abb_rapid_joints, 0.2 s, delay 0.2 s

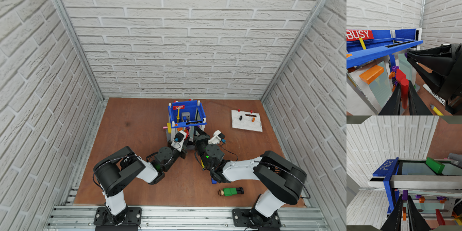R joints 50 96 33 63 35 89, 349 -46 199, 97 25 -1, 0 -2 -100, 9. L joints -48 102 29 70 -12 0, 320 1 162, 81 -59 -5, -59 -81 -1, 11. Camera -121 68 897, 62 0 -78, 1 -100 1
T_ROB_R: MoveAbsJ [50.0,96.3,32.8,63.0,34.9,88.9], vmax, fine, tool0;
T_ROB_R: g_MoveTo 8.8;
T_ROB_L: MoveAbsJ [-47.7,102.3,28.7,70.2,-11.9,0.1], vmax, fine, tool0;
T_ROB_L: g_MoveTo 10.6;

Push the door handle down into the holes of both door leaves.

T_ROB_R: g_MoveTo 0.0;
T_ROB_L: MoveAbsJ [-50.9,97.9,28.4,66.6,-18.1,-0.7], vmax, fine, tool0;
T_ROB_L: g_MoveTo 0.0;
